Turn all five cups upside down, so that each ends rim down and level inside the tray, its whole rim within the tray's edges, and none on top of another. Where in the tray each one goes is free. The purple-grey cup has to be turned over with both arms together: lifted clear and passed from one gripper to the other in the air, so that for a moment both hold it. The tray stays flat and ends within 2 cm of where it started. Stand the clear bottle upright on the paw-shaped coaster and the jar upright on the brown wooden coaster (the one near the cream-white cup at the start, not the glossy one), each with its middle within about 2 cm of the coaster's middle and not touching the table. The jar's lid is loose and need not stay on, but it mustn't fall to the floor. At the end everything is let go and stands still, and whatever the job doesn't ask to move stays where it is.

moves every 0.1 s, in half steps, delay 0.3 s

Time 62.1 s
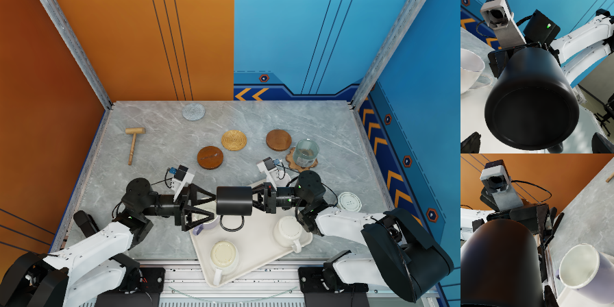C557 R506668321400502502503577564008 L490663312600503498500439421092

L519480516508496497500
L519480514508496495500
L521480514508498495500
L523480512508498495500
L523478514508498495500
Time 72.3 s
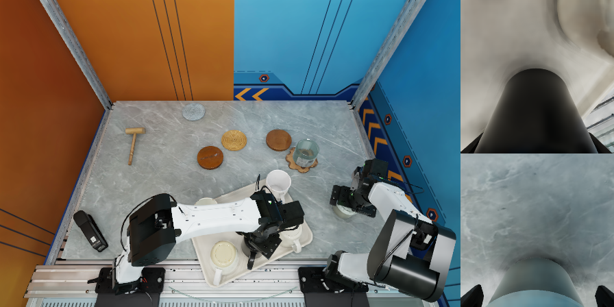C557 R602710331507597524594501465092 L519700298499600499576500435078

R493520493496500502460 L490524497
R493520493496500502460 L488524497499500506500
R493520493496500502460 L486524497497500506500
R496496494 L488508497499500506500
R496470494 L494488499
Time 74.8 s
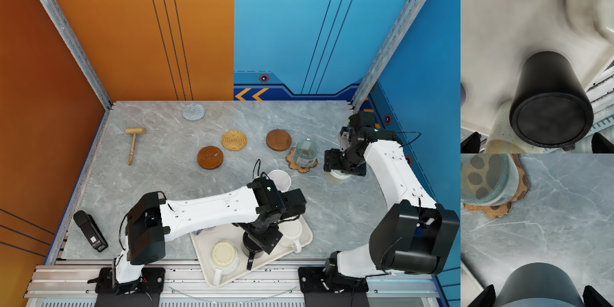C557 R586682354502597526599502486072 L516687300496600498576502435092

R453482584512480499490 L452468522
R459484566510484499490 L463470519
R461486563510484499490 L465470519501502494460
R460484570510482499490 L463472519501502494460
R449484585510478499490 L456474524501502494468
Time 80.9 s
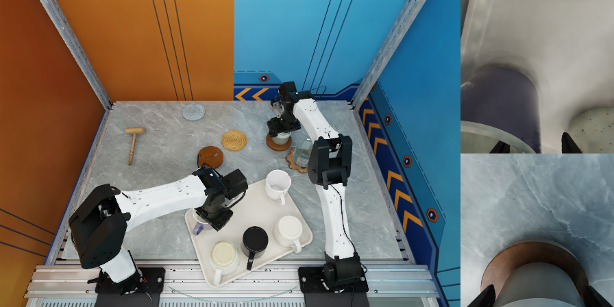C557 R552706409491597524594501533072 L488700314500600499576499435031

R495528492 L504510500498500502493
R495520492 L504510500498500502493
R496514494 L504510500498500502493
R498484496502500500500 L504488500500500500493
R498458496506500501500 L504464502
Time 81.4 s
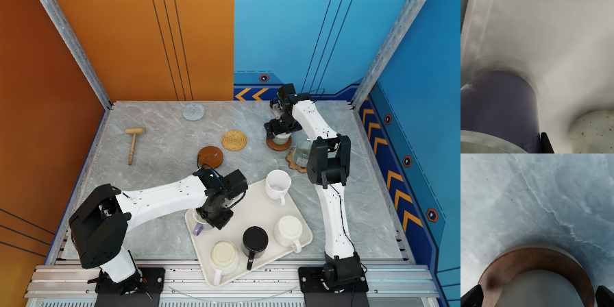C557 R551710409491597523594501533092 L488700314500600499576499435008

R496412496512500503500 L506440501505506488493
R496366496521500506500 L508416501510510477493
R493340493525498510500 L510416501515514465493
R498356494523498510500 L508426501515512469493
R497366486523496512500 L508444503515514467493
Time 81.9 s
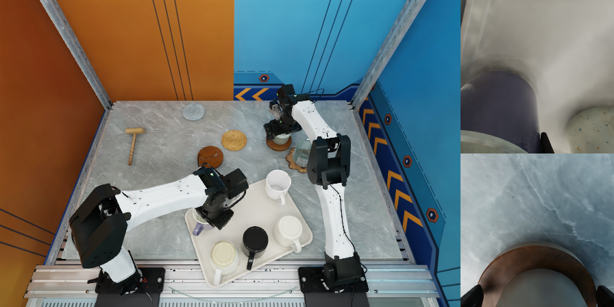C557 R551708408491597524594501533092 L489698313502600498575497434008

R494404470517492515500 L510458505515514465493
R492422456514488519500 L513458507519516458493
R486422447520482528500 L521446510524518452493
R479412444529476536500 L531438515526518448493
R481414459531480532500 L536444519524516454493
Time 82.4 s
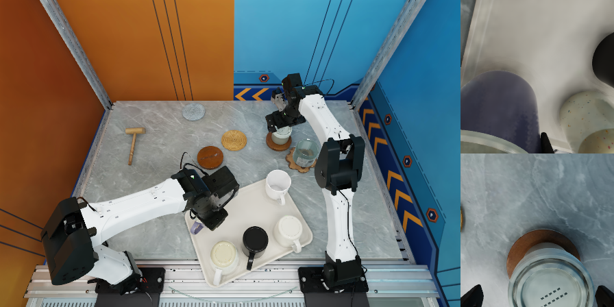C557 R549692403485594530593504536092 L487691311518598503569490428008

R479410466535478535500 L536446519522516456493
R475416464535476537500 L536444519524516454493
R479432462529478532500 L534444517522514456493
R476426458529476534500 L536436519524516452493
R474420454533474537500 L540432519526518450493
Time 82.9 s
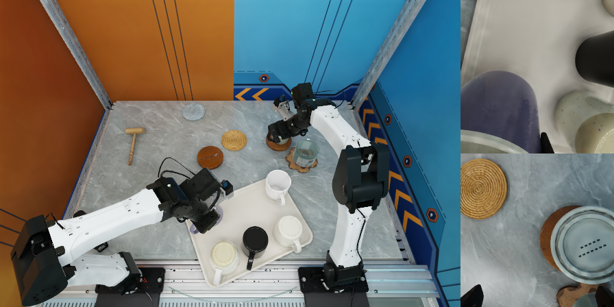C557 R546687389465587533587517547092 L487688311536593507560483422008

R478428458529476532500 L538436519526516454493
R478424452531474536500 L540430519528516451493
R474422448533472537500 L544424518530518445493
R478432452527476532500 L542426521528516449493
R475426446529474534500 L542422519528518447493
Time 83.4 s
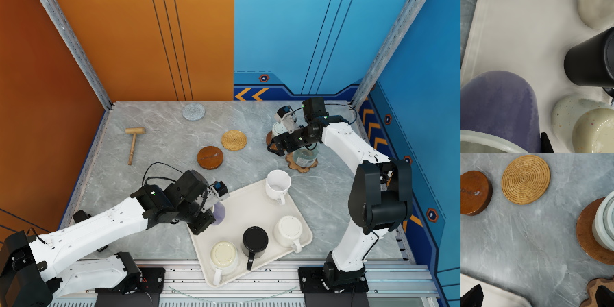C557 R542683376444575534575529560092 L488686311553585510551477417008

R473424442531472538500 L544416518532520445493
R479436446527476534500 L542418519530518449493
R479432442527476536500 L542412517532518445493
R475428438529472538500 L544406516533520441493
R479436446527476534500 L540410517534518447493
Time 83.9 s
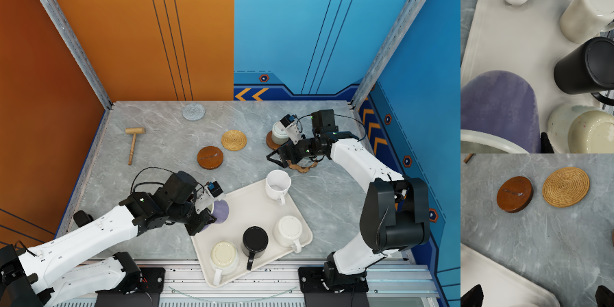C557 R538679363427561531560537571092 L489684311566574510543474414008

R479432440529474536500 L539404515536520445493
R476432434529472538500 L541398515539522441493
R481438439527476532500 L537402515538520445493
R481434435527476536500 L537398513539522443493
R480432429529474540500 L537390511541524440493
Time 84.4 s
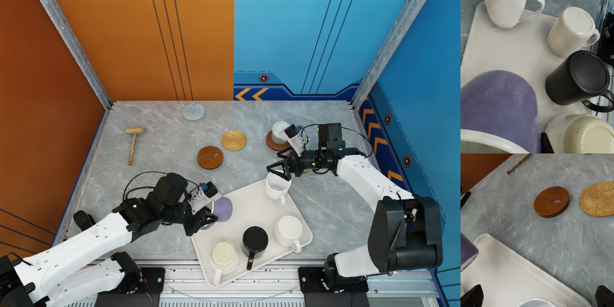C557 R535675352415546525545540579092 L490682311578562510535471411008

R485440439525478534500 L533392511539522445493
R483436435525476538500 L533388509543522440493
R480434429528474542500 L533382507545524436493
R473440420526470542500 L529382506547526434493
R470438428525472538500 L526380504545524436493
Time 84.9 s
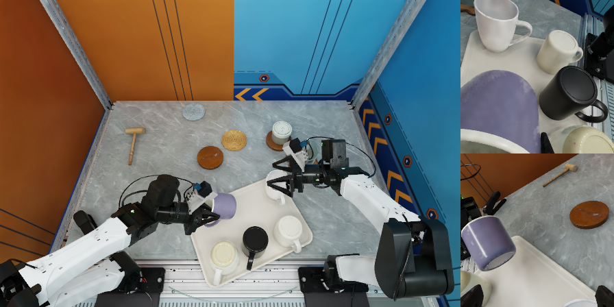C557 R531670340405527517527539588092 L492679312588547509524471408008

R469436444527474532500 L524384502545522442493
R471438460524480524500 L520388498544520448493
R472440474523486516500 L516394497542518452493
R474446482521490512500 L512400497541516458493
R479460486515494509500 L510408497537514463493
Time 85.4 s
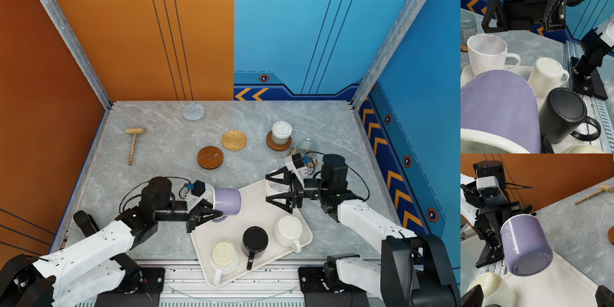C557 R525668327400507506508538592092 L495674312597526505512474404008

R483472491511498507500 L506412496535514465493
R486476495508502505500 L506418496535512467493
R486478497508502505500 L504422496534510469493
R488480497506502503500 L503424494534510471493
R488482499506502503500 L502424496534510471493
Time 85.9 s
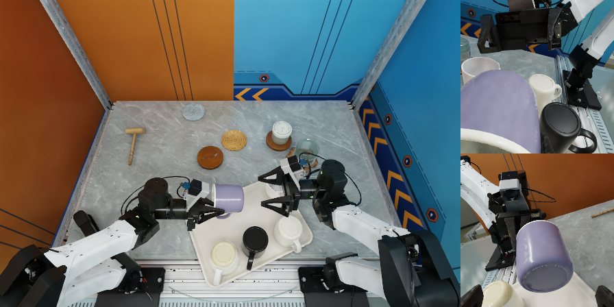C557 R520663323400502499499532595092 L496670312599515502505477403008

R494484501506504503500 L502428496532508475493
R498486504506504503500 L502430498532506477493
R502486504504506502500 L500432496530506479493
R502486506504504502500 L500434496530506479493
R502486504504504502500 L500438498529504482493
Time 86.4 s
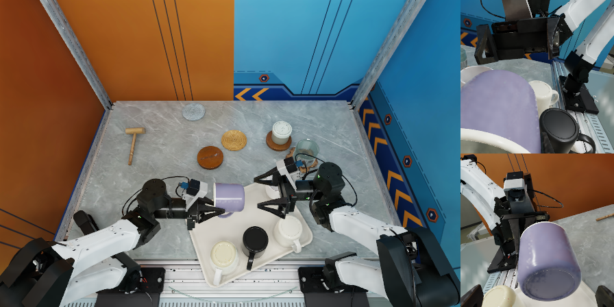C557 R518662322400500498498531595092 L496669312599510500502479402008

R502486504504504502500 L502444500527502484493
R502486502506504501500 L502454500521500486493
R502488502506502501500 L502466504515500489493
R500492502 L502476506511500493493
R500498502 L502486506506498496493
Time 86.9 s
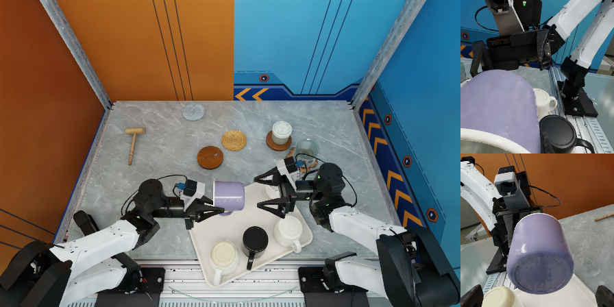C557 R518662322400500499499531595092 L496664311600505498498487401008

L502494506
L501504506
L500506504
L500506504
L500506504
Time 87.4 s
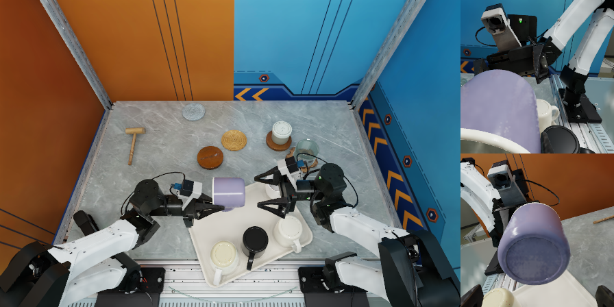C557 R518661322400500499499529596092 L496660311600500497497493400008

L500508504
L500506502
L500506502
L500506502
L500506500
L500506500
L500506500
L500506498
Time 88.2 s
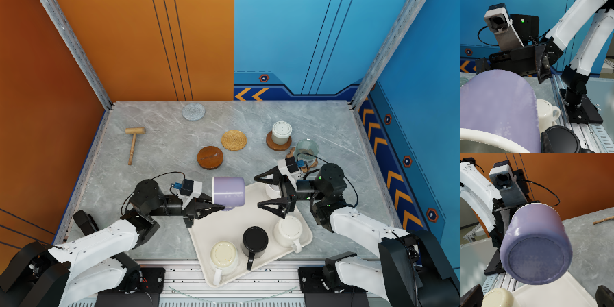C557 R518661322400500499499529596092 L496660312600501498498492400008

L500504498
hold
hold
hold
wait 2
R494498501
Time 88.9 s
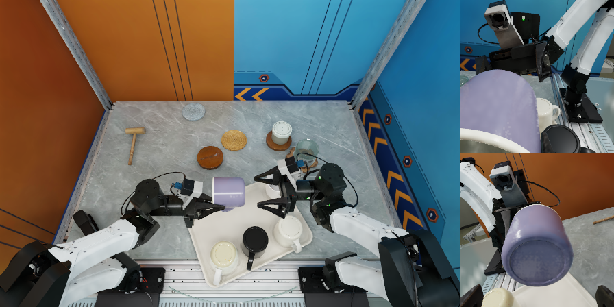C557 R518661322400500499499529596092 L496660312600501498499492400008

R488498499
R484498499498500502500
R480500498
R480500500
R480498500500500504500
R480496500
R486496501
R486494499
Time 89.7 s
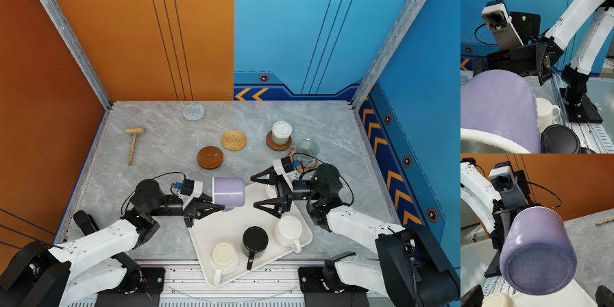C557 R515661322400499498498529596092 L496660312600501498499492400008

R484494501
R480496502
R480498502
R480498502
R480498502
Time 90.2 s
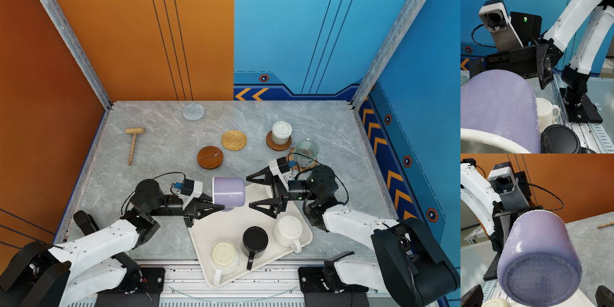C557 R512661322400498498497528596092 L496660312600501498499492400008

R480498502
R480500504
R486502503
R484502503
R484500501
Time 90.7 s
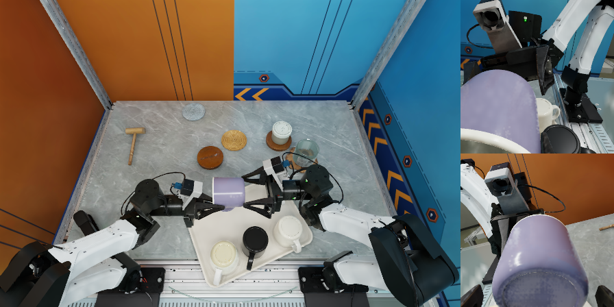C557 R508660322400498498497529596092 L496660312600501498498492400008

R480500500
R480500502
R480502502
R480500502
R480500502
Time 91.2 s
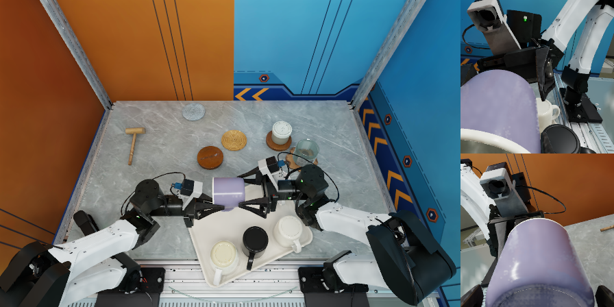C557 R505660322400498498497529596092 L496660312600501498499492400008

R480500502
R484500503
R490500501
R496500500
hold
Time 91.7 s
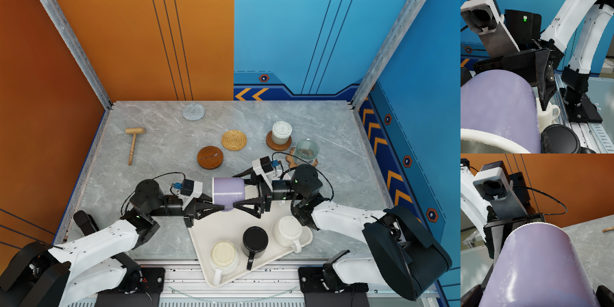C557 R501660322400498498497530595092 L496660312600501498499492400008

hold
hold
hold
R498502498500500500460
R500502500500500500460
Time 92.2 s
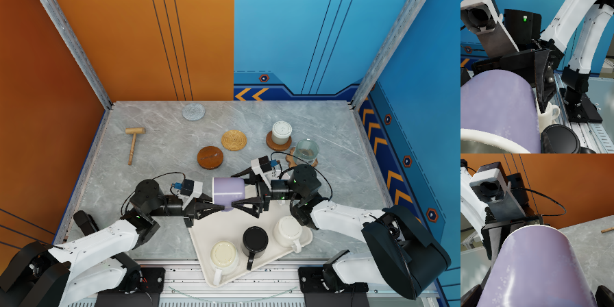C557 R501660322400498499498529596092 L496660312600501498499492400008

R500502500500502500460
R500502500500502500460
R500502500500502500460
hold
hold
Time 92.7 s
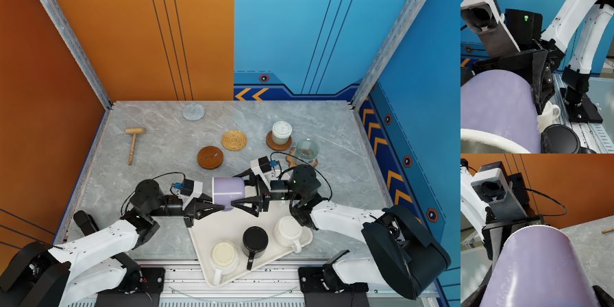C557 R501660322400498498498529596083 L496661312600501499499492400008

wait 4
L500500502500500500523
L502498502500500500523
L502500502500500500517
R502494500 L502506502
R502494500 L500506502
R502494500 L500506502
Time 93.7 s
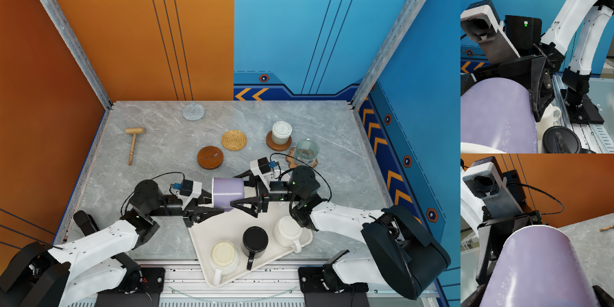C557 R500661322400498500500530595083 L496660312600500499499493400029

R502494498 L478506504
R502494498 L454506506
R500494498 L433506512490498503500
R500492498 L426514508482500503500
R500492498 L439528515466498505500
R500492498 L452532524454496504500
R498494504499500494490 L461528537446492501540
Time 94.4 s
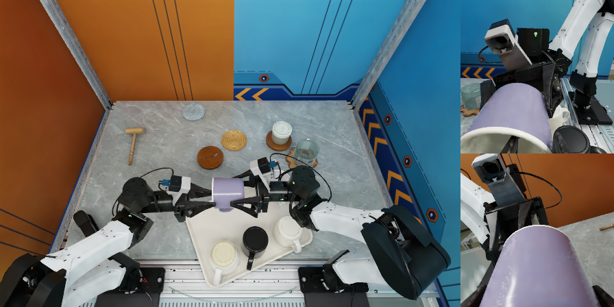C557 R500661322400499500500531595083 L487655316600497505505499400029

R499498508499504484490 L464524551442488497540
R501500512494508470490 L467516561441484495540
R505498512493512460490 L467506567443482495525
R507508509488514451490 L468496571447480492515
R511526507483516443490 L466500573445478493500
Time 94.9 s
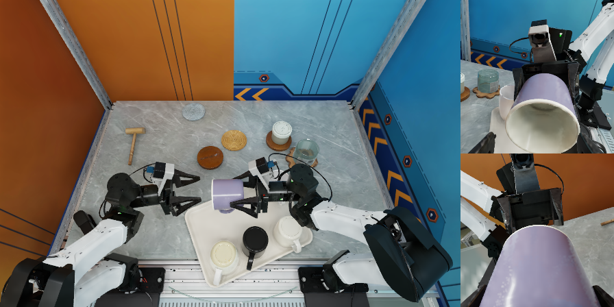C557 R500662322400505500501532595083 L478658326599498515514475404077

R514542501477516438490 L476514552451484496500
R516548495477514438490 L486520529462490497500
R519542490477514438490 L495524514472494498500
R519534490479512440490 L497524510478496500500
R519532492479512440490 L497522510480496500500
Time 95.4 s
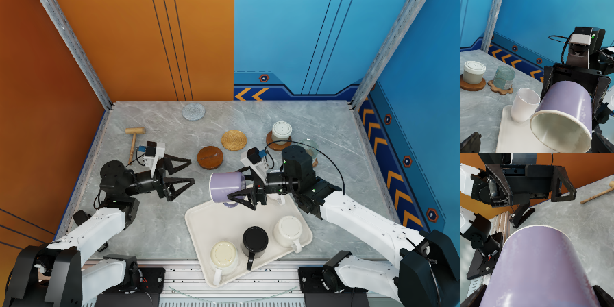C557 R501661326406533509521534592083 L473654336597498525522457412092

R522534494479512440490 L497522508480496500500
R523534492479514440490 L497520508484496499500
R525530490479514440490 L496514504490498501500
R527526490479514440490 L496510502
R529524490479514440490 L498506500
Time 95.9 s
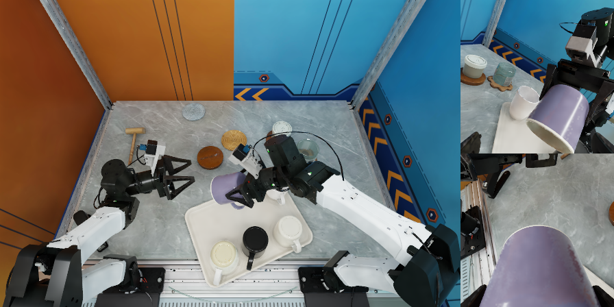C557 R502664328424564512540532586083 L473656337597500526523451416092

R531524489479516440490
R533524487479518440490
R535524485477518440490
R539522483477518440490
R541520483477520438490
